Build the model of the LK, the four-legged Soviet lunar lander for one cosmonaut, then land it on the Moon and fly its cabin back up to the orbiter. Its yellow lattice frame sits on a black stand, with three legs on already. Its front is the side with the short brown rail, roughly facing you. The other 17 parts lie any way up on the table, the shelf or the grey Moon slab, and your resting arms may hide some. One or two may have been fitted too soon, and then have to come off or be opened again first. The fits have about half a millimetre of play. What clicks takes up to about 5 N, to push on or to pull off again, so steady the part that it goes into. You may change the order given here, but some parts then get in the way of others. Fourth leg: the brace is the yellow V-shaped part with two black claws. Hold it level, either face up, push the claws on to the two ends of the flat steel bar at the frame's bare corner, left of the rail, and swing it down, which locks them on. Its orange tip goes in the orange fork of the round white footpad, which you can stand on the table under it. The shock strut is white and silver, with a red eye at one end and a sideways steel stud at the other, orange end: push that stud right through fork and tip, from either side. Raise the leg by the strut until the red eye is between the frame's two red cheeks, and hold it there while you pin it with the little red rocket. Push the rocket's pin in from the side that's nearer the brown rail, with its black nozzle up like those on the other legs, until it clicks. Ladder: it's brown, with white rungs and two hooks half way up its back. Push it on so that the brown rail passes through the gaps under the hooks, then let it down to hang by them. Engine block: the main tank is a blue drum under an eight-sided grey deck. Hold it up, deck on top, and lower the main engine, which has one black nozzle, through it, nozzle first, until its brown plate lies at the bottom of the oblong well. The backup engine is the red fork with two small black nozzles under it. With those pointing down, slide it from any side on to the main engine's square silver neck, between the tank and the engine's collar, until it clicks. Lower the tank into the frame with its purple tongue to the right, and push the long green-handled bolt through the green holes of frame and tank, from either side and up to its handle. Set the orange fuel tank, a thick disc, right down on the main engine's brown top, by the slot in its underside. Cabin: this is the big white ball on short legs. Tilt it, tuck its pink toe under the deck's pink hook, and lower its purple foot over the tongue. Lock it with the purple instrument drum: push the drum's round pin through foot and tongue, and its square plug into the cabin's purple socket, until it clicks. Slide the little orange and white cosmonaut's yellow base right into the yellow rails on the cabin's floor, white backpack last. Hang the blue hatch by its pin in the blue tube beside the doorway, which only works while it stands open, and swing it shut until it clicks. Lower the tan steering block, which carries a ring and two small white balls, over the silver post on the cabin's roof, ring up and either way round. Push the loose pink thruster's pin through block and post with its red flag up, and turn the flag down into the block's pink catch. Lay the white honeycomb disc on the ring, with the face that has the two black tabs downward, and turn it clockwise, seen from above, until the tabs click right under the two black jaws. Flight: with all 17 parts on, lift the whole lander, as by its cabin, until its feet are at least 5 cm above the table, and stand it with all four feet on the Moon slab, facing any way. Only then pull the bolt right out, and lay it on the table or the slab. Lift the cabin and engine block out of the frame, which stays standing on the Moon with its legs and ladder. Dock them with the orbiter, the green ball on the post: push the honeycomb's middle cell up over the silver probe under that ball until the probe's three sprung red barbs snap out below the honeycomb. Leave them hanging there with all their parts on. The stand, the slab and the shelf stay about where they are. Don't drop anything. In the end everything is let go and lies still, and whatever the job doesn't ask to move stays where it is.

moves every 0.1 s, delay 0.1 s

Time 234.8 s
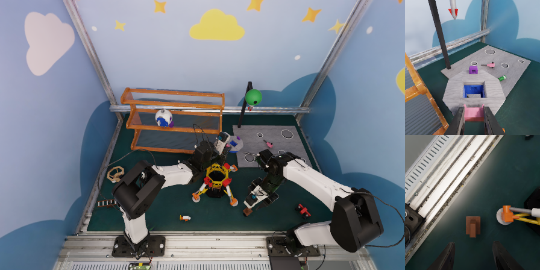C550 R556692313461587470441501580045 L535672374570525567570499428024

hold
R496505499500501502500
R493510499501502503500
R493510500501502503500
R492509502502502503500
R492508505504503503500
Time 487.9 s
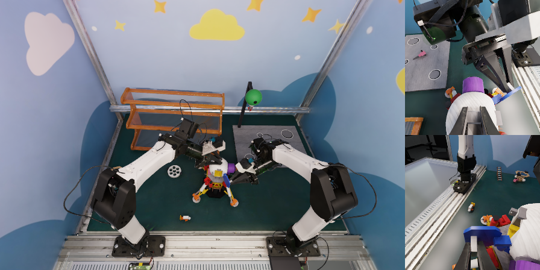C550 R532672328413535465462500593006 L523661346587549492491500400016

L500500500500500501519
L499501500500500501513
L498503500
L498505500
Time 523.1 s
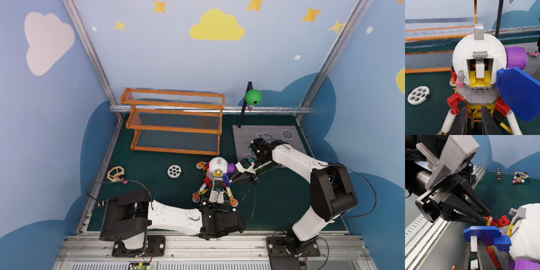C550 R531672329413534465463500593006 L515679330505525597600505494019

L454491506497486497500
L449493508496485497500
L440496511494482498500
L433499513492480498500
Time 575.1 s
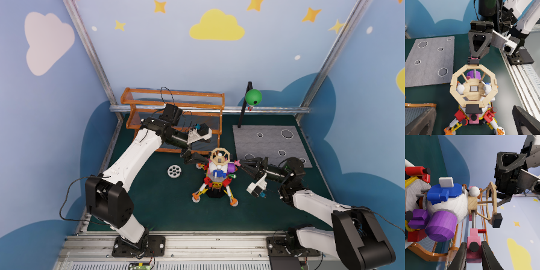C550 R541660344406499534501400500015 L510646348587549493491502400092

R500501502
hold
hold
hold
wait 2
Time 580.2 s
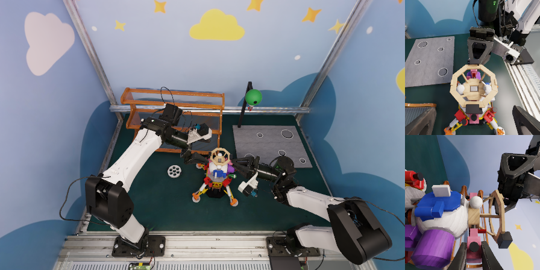C550 R533661345406500534500400500015 L510646348587549493491502400092

R495499500
R497499499
R499499499
hold
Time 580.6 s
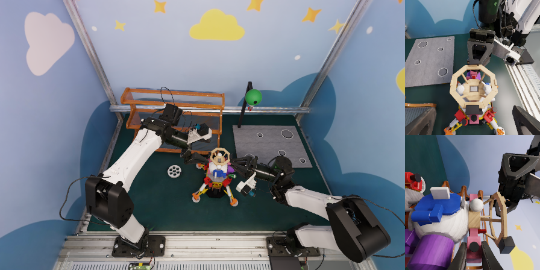C550 R532661346406499534500400500015 L510646348587549493491502400092

hold
hold
hold
hold
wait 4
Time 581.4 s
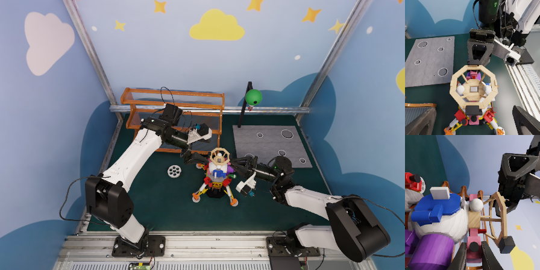C550 R532661346406499534501400500015 L510646348587549493491502400092

hold
hold
R500505498485499500490
R499511498470499500490
R499510497463499501490
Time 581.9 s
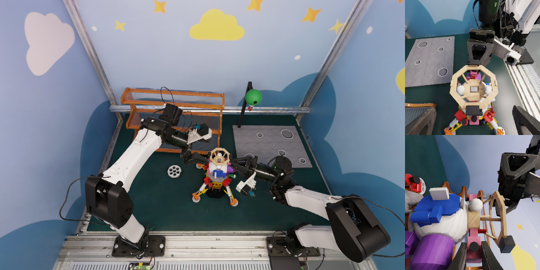C550 R532661346406501534502400508015 L510646348587549493491502400092

R499510497461498501490
R500510496461498501490
R500509496462498501490
R501509495462498502490
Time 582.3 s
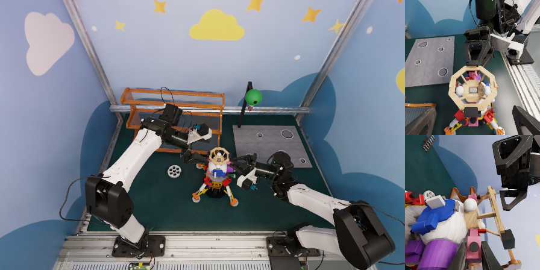C550 R531661346406508533505408538015 L510646348587549493491502400092

R501508494462498502490
R501508493461498502490
R501507493461498502490
R501507493461498502490
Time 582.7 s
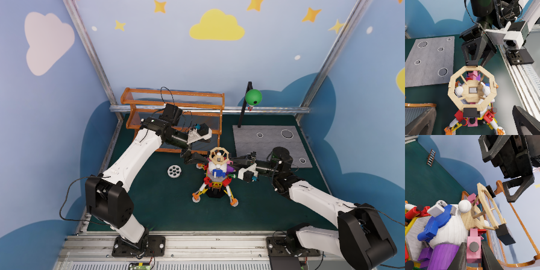C550 R531661346406515529508424564015 L510646348587549493491502400092

R501506492461498502490
R501505492462498503490
R501505493462497503490
R501504494463497503490
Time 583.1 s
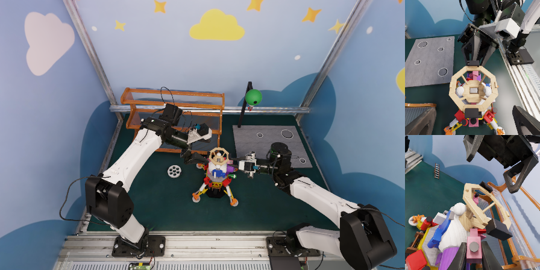C550 R531661346405520524511448585015 L510646348587549493491502400092

R501504494463497503490
R501503493463497503490
R501503492463497503490
R502501495468498503490
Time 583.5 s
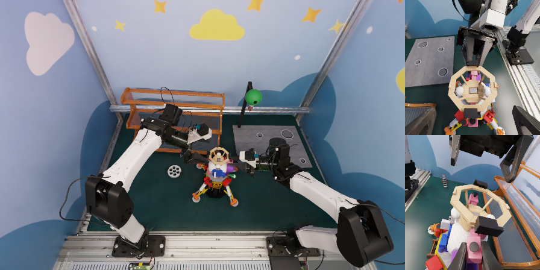C550 R531661346404523517512476596015 L510646348587549493491502400092

R502500498473498503490
R502500498481498502490
R502500498488498502490
R502500496492498501490
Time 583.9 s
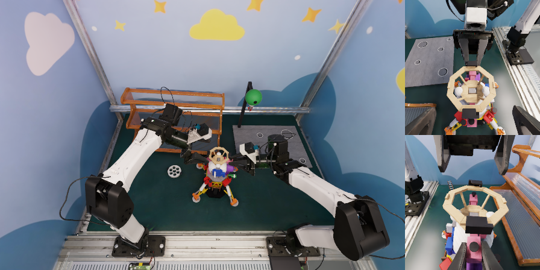C550 R531661346404524513512495599015 L510646348587549493491502400092

R502500497495498501490
R502500497496498501490
R501500497496498501490
R501500497497498500490
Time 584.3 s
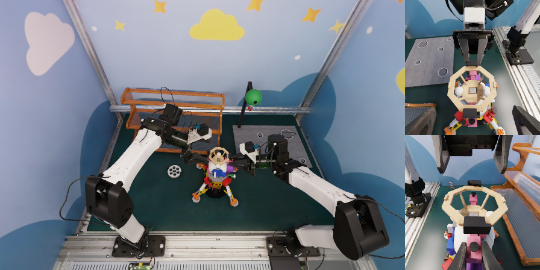C550 R531661346404524513512497599015 L510646348587549493491502400092

R502500497497498500490
R502500497497498500490
R501500497497498500490
R501500498
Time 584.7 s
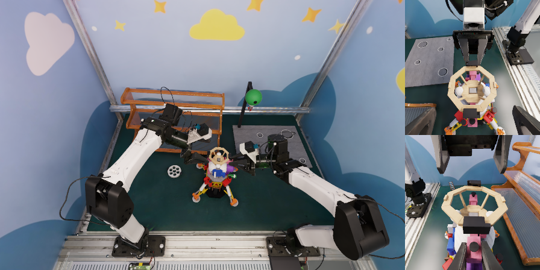C550 R531661346404524512512498599015 L510646348587549493491502400092

R502500498
R502500498
R502500497
R502500497
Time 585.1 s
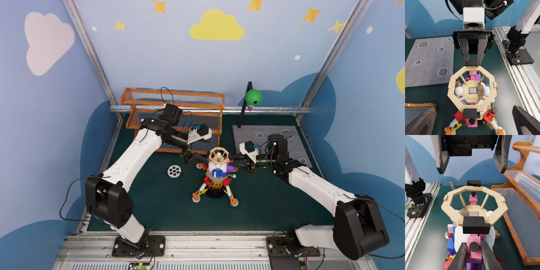C550 R531661346404524512512499599015 L510646348587549493491502400092

R502500498
R502500498
R501500498498499500490
R501500499497500499490
R501499499
R500498500498500498490
R500498500498500498519
R500498500499500499519
R501499499499499499515
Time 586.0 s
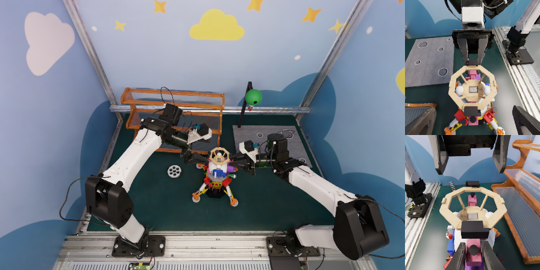C550 R531660346404525512512499599033 L510646348587549493491502400092

R502502499
R502502499
R502502499
R502503498
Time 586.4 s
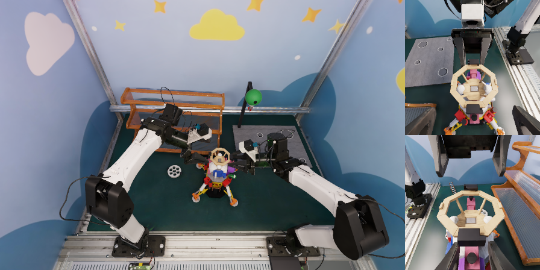C550 R531659347404525512512499599033 L510646348587549493491502400092

R502503498
R502503498
R502503498
R502503498
R502502498
R502502499
hold
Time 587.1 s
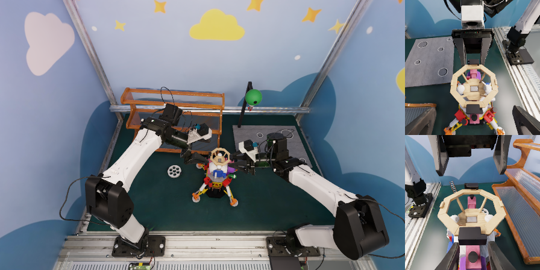C550 R531660346404526512512501599033 L510646348587549493491502400092

hold
hold
hold
hold
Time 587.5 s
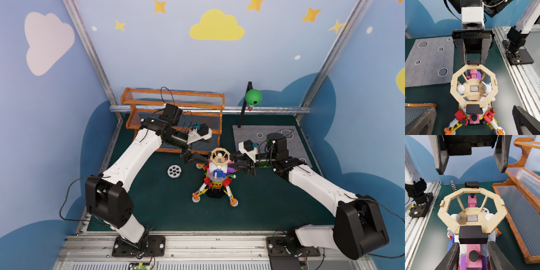C550 R531660346404526511512501599033 L510646348587549493491502400092

R504500497 L496505504494493503500
R507500494499498500500 L492510509487485505500
R511500493 L484519511480477509500
R513499492499498500500 L476524512476471511500
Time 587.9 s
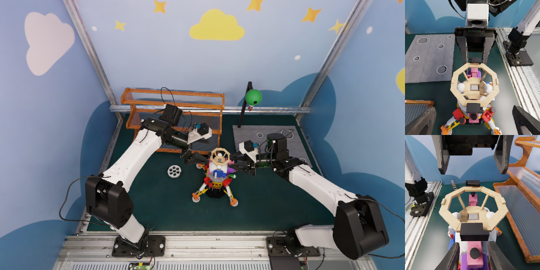C550 R532661346404527510511502599033 L509648348586551495499492400092

R516494493 L469528514473466513500
R518491495501499501500 L465530514472463514500
R516488497502500501500 L464532514471462514500
R513489497503500501500 L463533514470461514500
